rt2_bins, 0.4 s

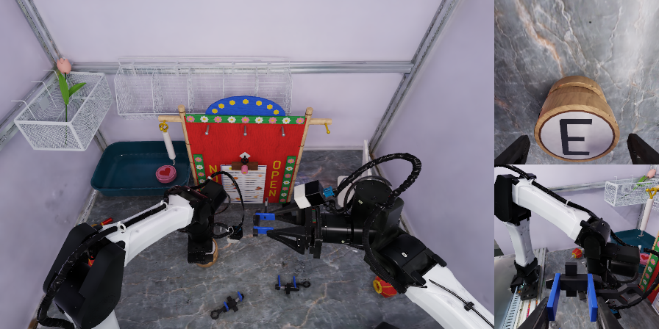R 196 -51 353, 16 98 -14, 98 -18 -10, 38. L 280 121 73, 2 -2 -100, -100 -4 -2, 89. Camera -57 18 817, 66 -4 -75, -3 -100 2

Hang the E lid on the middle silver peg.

0 128 128 128 128 128 128 186 126 130 127 129 130 127 0
